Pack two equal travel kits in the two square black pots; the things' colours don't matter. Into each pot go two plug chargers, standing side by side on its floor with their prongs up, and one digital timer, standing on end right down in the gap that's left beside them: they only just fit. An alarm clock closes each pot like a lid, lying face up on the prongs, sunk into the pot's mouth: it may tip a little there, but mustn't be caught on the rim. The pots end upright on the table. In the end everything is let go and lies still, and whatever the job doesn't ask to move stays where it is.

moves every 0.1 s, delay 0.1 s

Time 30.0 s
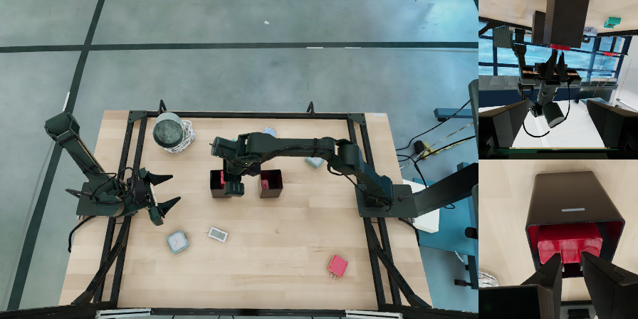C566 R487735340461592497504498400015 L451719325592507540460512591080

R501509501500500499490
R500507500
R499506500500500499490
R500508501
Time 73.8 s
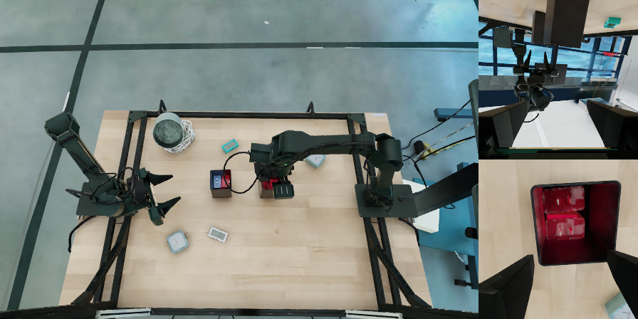C566 R536731337499600502495498600055 L451719325592507540460512591080

R500484500
R501484500
R500485500
R499490500
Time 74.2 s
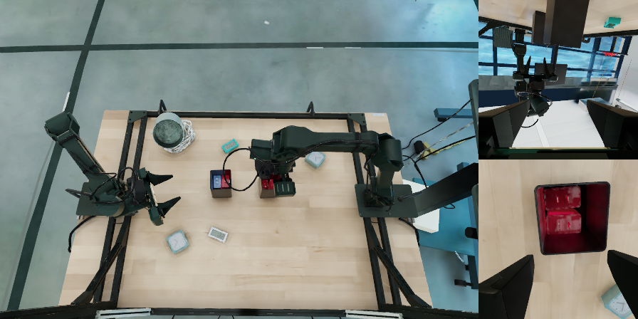C566 R536725337499600502495498600055 L451719325592507540460512591080

R500496500
hold
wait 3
R497501501499499500500
R487506504496497502500
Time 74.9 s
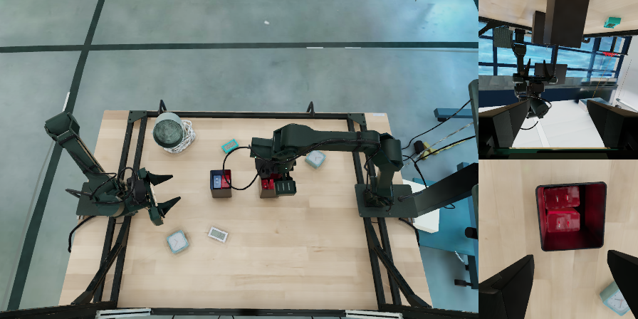C566 R536723337499600501495499600055 L451719325592507540460512591080

R475514509492495506500
R464521516489493509500
R457525523487491513500
R452528532486489517500
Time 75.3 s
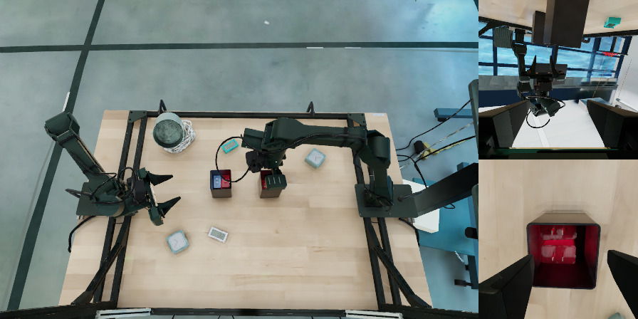C566 R525730342491599489487510599055 L451719325592507540460512591080

R451529540487487521500
R454529546490487524500
R460529552492487526500
R467528555495488527500
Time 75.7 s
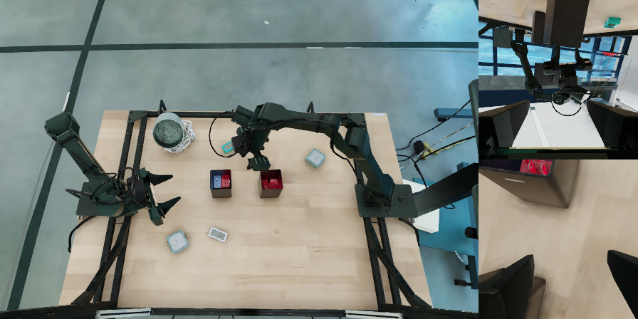C566 R507743359466589469466519592055 L451719325592507540460512591080

R475525555498489527500
R484521550500491525500
R491517543502492522500
R495513533502494517500
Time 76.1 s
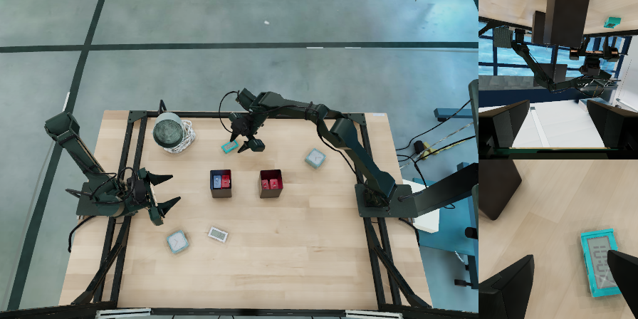C566 R498754380442571460449507586055 L451719325592507540460512591080

R498508519502497510500
R499503507501499504500
hold
hold
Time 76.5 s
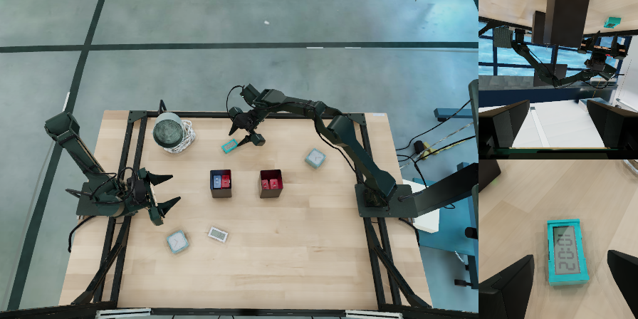C566 R497757387435564459446498584055 L451719325592507540460512591080

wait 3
R498504498
R497508497
R497508496
R497507498
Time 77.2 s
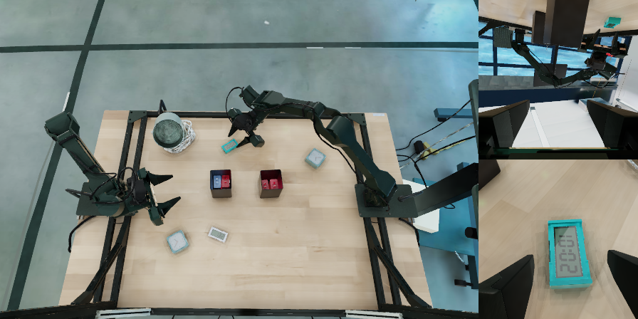C566 R496759386435564459445499584055 L451719325592507540460512591080

R498508498
R498509500
R499508500
R498507499
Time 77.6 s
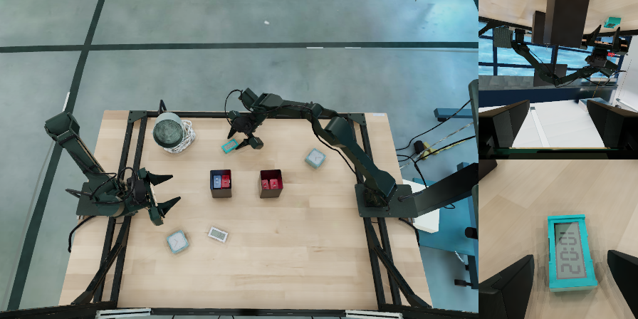C566 R495762385435564459445499584055 L451719325592507540460512591080

R499504499
R500502500500500500460
R500500500500500500460
R500500500500500500460
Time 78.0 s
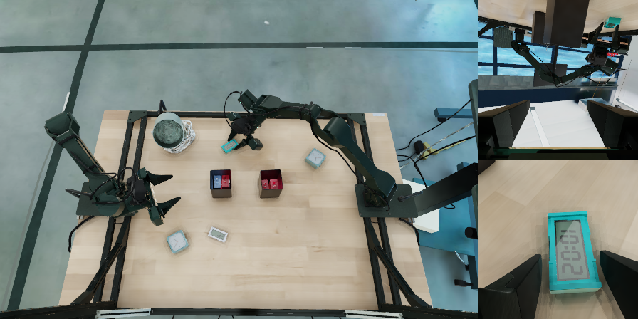C566 R495763385435564459445499584038 L451719325592507540460512591080

R501501500500500500468
R500501500500500500468
R500500500500500500468
R500497500
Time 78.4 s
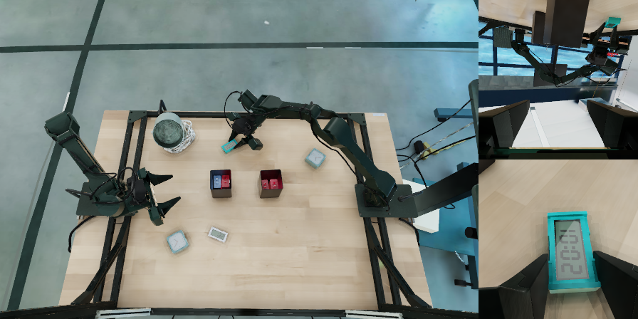C566 R495763385435564459445499584033 L451719325592507540460512591080

R501495500
R505494501503499496490
R510493502506499492490
R513493503509499491490
R508495501505499495490
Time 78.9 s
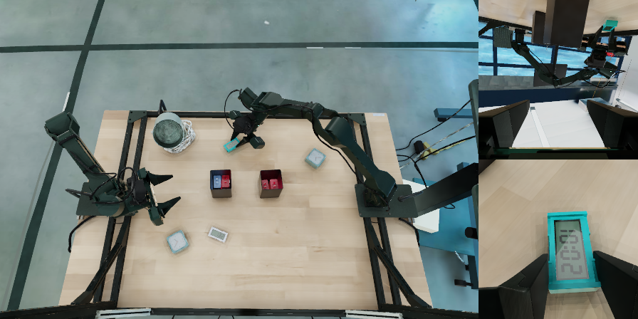C566 R498760386441571461444498583033 L451719325592507540460512591080

R502498500
hold
hold
hold
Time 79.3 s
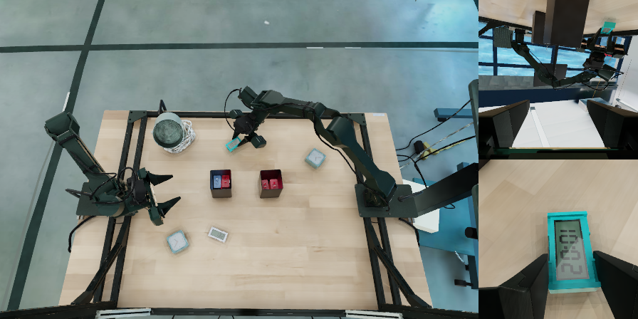C566 R499759386443573463443497582033 L451719325592507540460512591080

hold
R505498501504500496490
R511496502508499492490
R513494503509499491490
R512494503509499491490
R513494504509499490490
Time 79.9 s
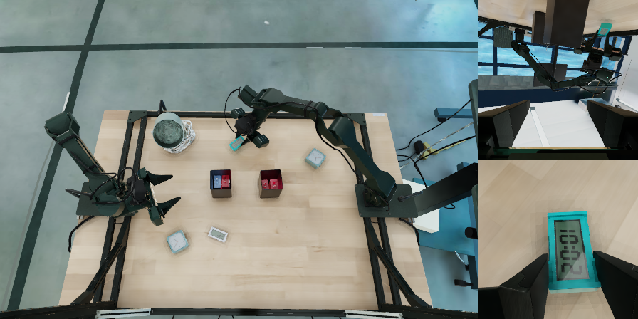C566 R503758386451582469442496581033 L451719325592507540460512591080

R512496503508499491490
R512497502509498491490
R514497503509498490490
R513496502508499491490
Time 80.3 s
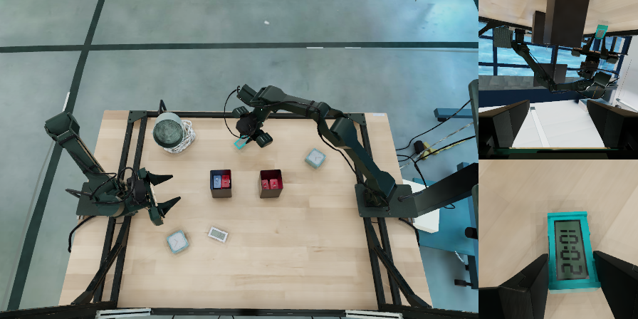C566 R508756388463590478440494579033 L451719325592507540460512591080

R513496503508499491490
R514497503510499490490
R513497503509499491490
R514497502508499490490
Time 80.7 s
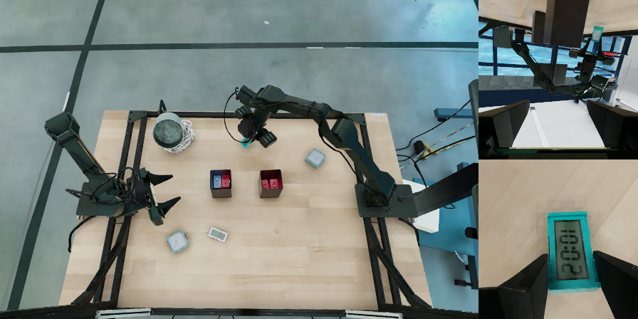C566 R514754389476596489437493577033 L451719325592507540460512591080

R514498503509498490490
R512497504508499491490
R514499502508499490490
R514497503509499490490
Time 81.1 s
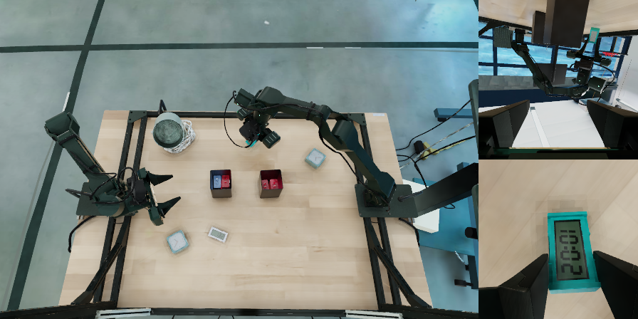C566 R519753390489599499434493575033 L451719325592507540460512591080

R514499503508499491490
R514498504509499491490
R514498503509498490490
R513498503508499491490
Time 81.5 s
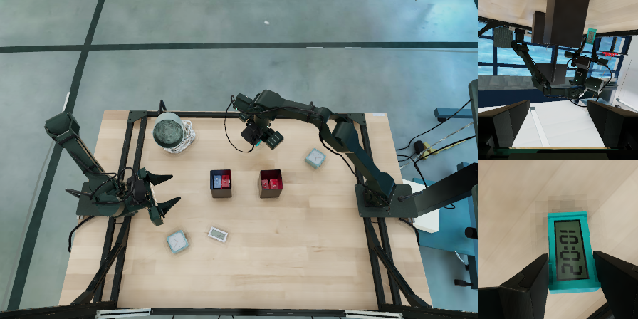C566 R524752391501599511432493573033 L451719325592507540460512591080

R513498504509499491490
R516500503509498489490
R514500503509498490490
R513499503508499491490
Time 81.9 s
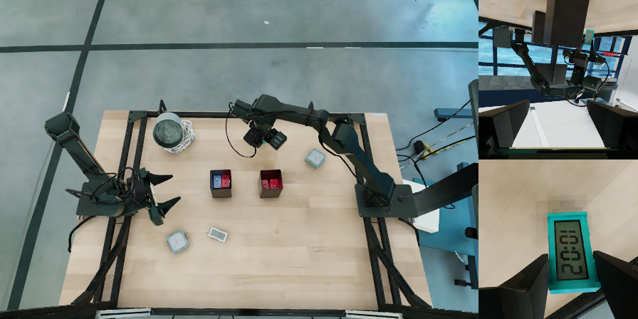C566 R529751392514596524429494570033 L451719325592507540460512591080

R513499503509499490490
R513499503508499491490
R513500503509499491490
R515502502509498490490
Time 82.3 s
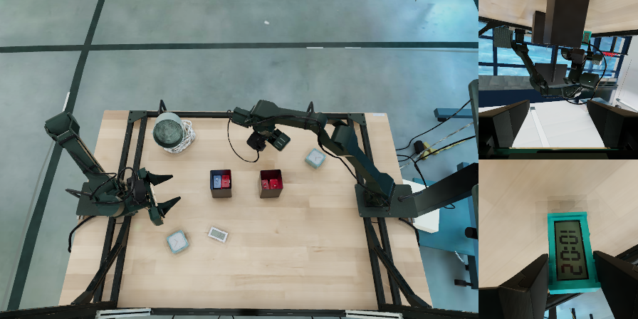C566 R534750393526590534427495568033 L451719325592507540460512591080

R513502502508499490490
R512502503507499492490
R511502503507499492490
R510503502507499492490
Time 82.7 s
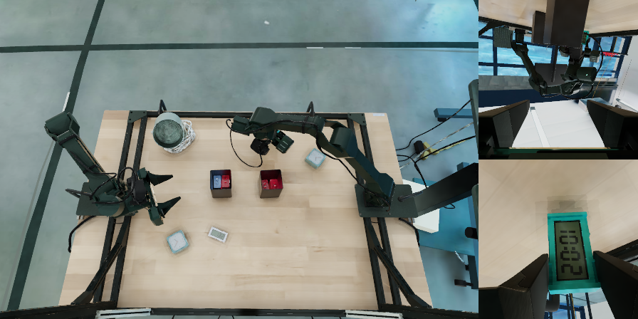C566 R539751393536582544425498566033 L451719325592507540460512591080

R508502502506499494490
R505504501504499497490
R502505501
R500503500500500500514
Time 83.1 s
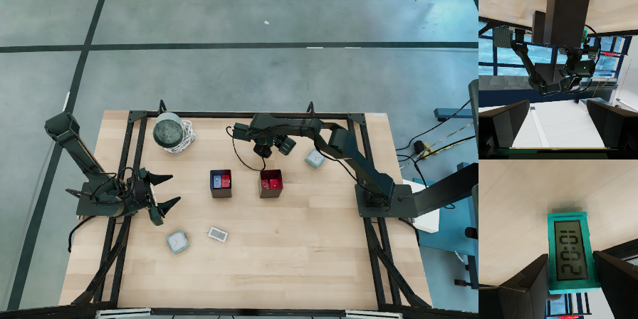C566 R542752393541576550424499565033 L451719325592507540460512591080

R500501501500500500513
R500500500500500499512
hold
hold
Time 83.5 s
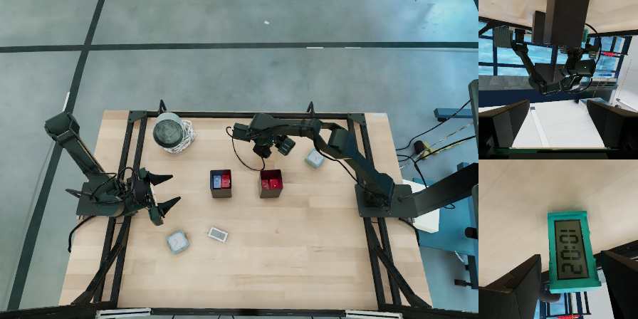C566 R541753394541576550424499565044 L451719325592507540460512591080

hold
hold
R500498500495500505500
R499497500489500510500
R500496500486499511500
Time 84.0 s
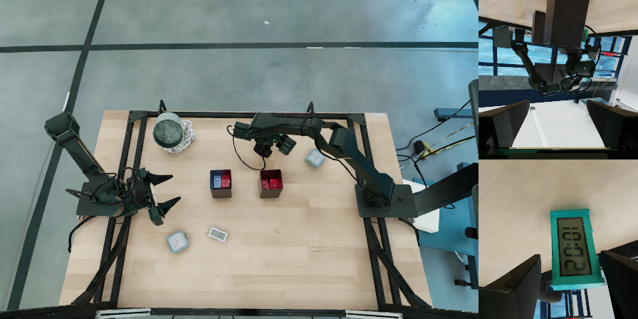C566 R542752394538580546424499565045 L451719325592507540460512591080

R499496500487499512500
R500496499487499511500
R499496498487500511500
R499496499487500511500
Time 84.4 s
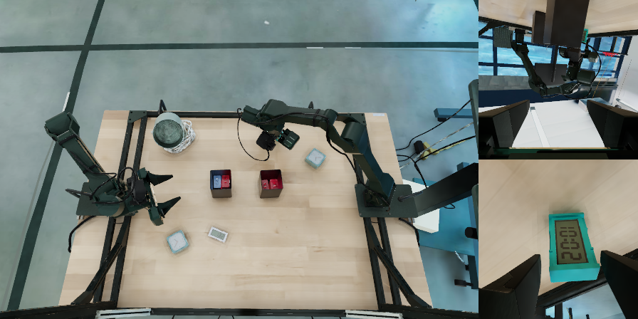C566 R541751394524592531424498565045 L451719325592507540460512591080

R499496499486499512500
R499497500492499507460
R499499500498500503460
R499500500500500500468
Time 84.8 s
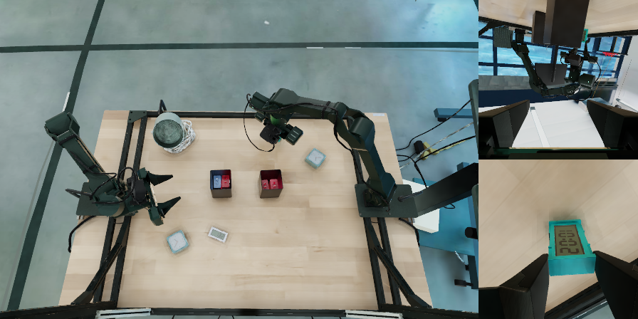C566 R542750394512598517424498565033 L451719325592507540460512591080

R501500500500500499468
R500500500500500500468
R500494500
R500487500
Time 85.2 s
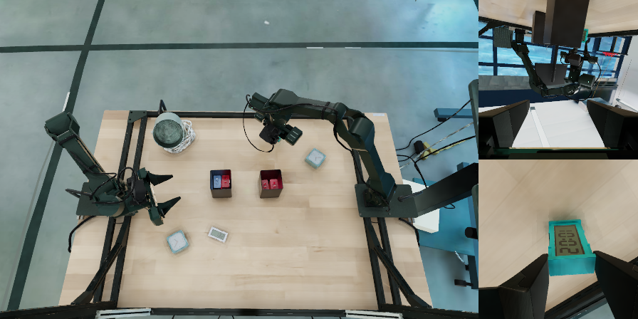C566 R541750394512598517425498566033 L451719325592507540460512591080

R500490501
R500496500
hold
hold
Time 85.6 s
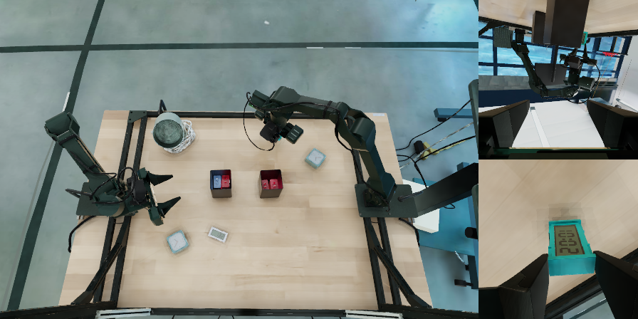C566 R541747394512598517425498566033 L451719325592507540460512591080

hold
R495493490500495500490
R481475462500482500490
R469453427500467500490
R470439403501458500490
R482437397501456500490
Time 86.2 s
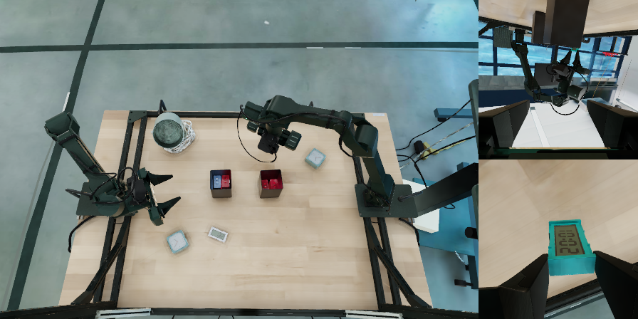C566 R532735375506598520408497540033 L451719325592507540460512591080

R496447410500461499490
R504465442500474500490
R503485476500489500490
R501497496
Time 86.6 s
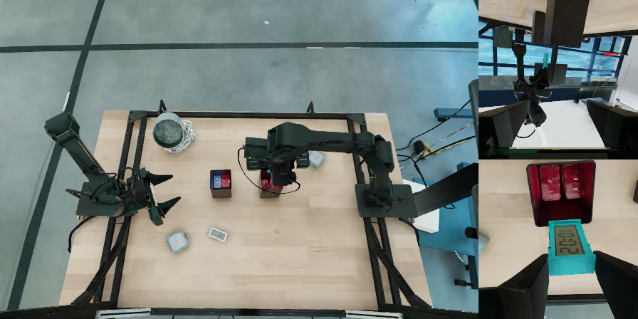C566 R529716345497598520400498495033 L451719325592507540460512591080

hold
hold
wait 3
R499506500
R500512501
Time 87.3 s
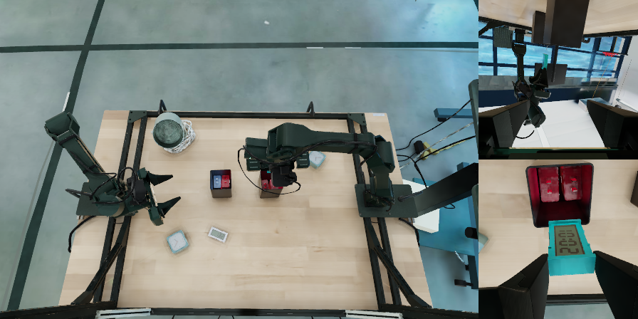C566 R529716345497598520400498494033 L451719325592507540460512591080

R501516501
R500515501
R500515501
R500514501
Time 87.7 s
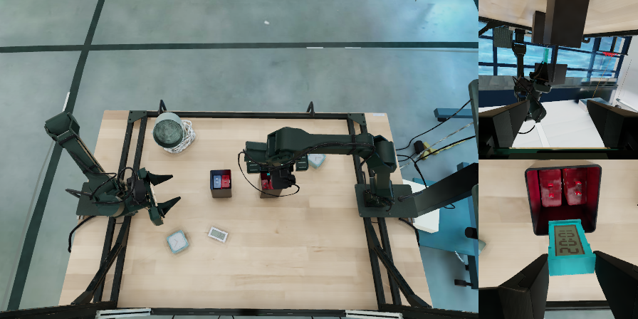C566 R529722345497598520400498494033 L451719325592507540460512591080

R500514501
R500510500
R499510502501500501490
R499513503
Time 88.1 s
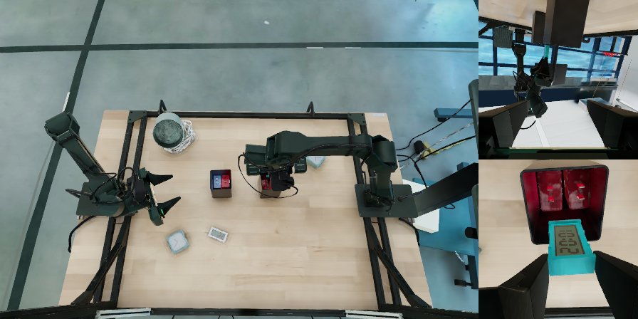C566 R530727345497598520400498495033 L451719325592507540460512591080

R499515504
R500514504
R499509503
R500510502
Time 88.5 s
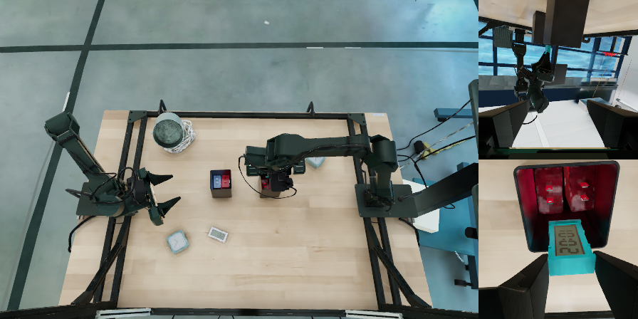C566 R529732346496598521400497495033 L451719325592507540460512591080

R500513501
R500516500
R500514500
R500513500
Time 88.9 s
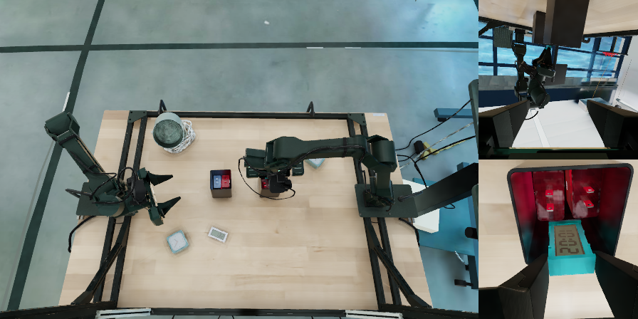C566 R529737347496598521400497495033 L451719325592507540460512591080

R500514499
R500516498
R500513499
R499509499
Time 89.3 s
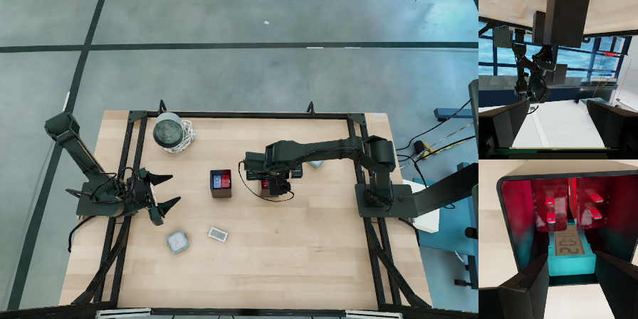C566 R529742347496598521400497495033 L451719325592507540460512591080

R500507500
R500505500
R500504500
R500502500500500500514
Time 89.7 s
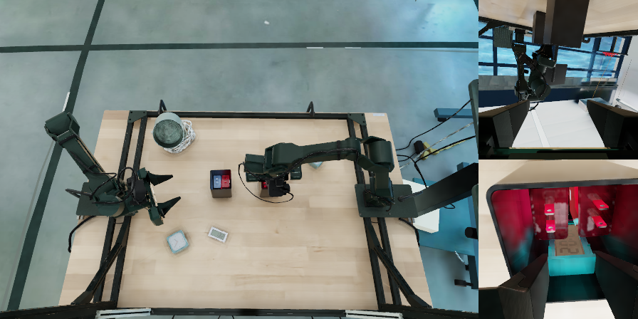C566 R529745346496598521400497495033 L451719325592507540460512591080

R501500500500500499505
hold
hold
hold
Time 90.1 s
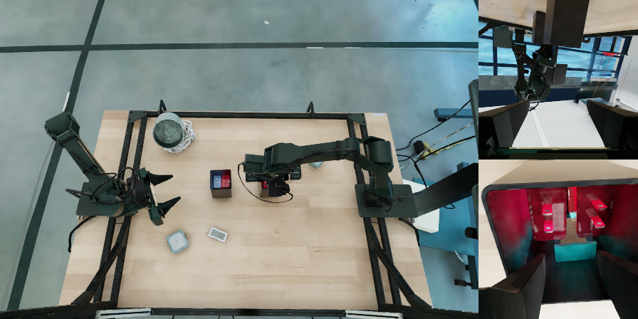C566 R529745346497598521400498495038 L451719325592507540460512591080

hold
hold
R500494500
R500490500
R500487500
